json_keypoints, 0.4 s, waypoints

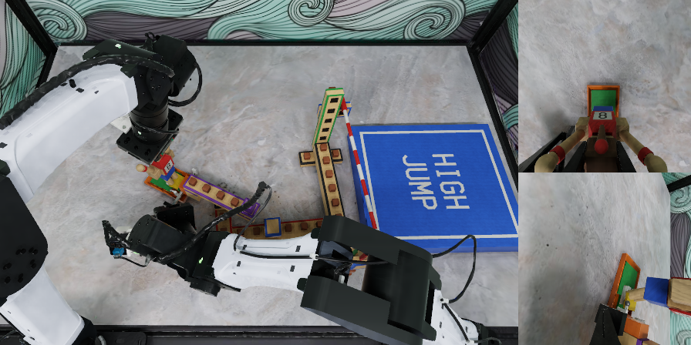R 251 194 36, 66 45 -60, 67 2 74, 0. L 343 208 133, 11 23 -97, 89 -45 0, 26. Camera -3 7 717, 45 0 -89, 0 -100 0
{"right": {"points": [171.8, 140.3, 108.9, 244.1, 194.0, 28.9, 257.5, 194.3, 43.8]}, "left": {"points": [329.7, 181.1, 248.7, 363.5, 197.7, 132.4, 322.2, 218.6, 132.6]}}

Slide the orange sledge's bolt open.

{"right": {"points": [188.5, 129.3, 109.2, 259.8, 182.9, 28.4, 273.2, 183.7, 43.2]}, "left": {"points": [325.1, 179.0, 225.2, 341.5, 195.7, 106.4, 312.5, 210.5, 109.0]}}
